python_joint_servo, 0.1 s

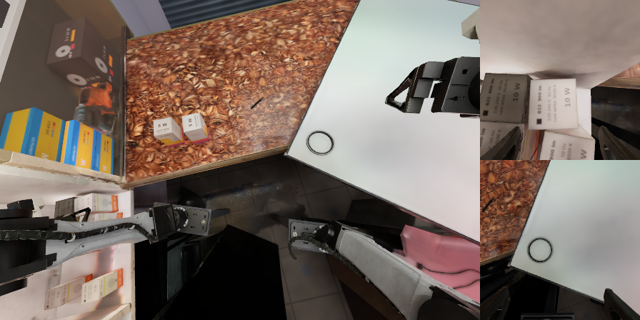R joints -13 78 99 -84 -6 -11, 276 -285 315, 46 -1 -89, -2 -100 0, 93. L joints 115 98 62 -56 41 92, -23 539 93, 60 26 -76, 40 -92 0, 77. Camera 65 -6 567, 28 10 -95, 12 -99 -7
right.servo_j([-0.230, 1.357, 1.720, -1.463, -0.096, -0.188])
right.gripper.move(0.093)
left.servo_j([2.014, 1.709, 1.083, -0.970, 0.708, 1.612])
left.gripper.move(0.077)

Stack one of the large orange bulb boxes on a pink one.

left.servo_j([2.008, 1.715, 1.107, -1.021, 0.598, 1.676])
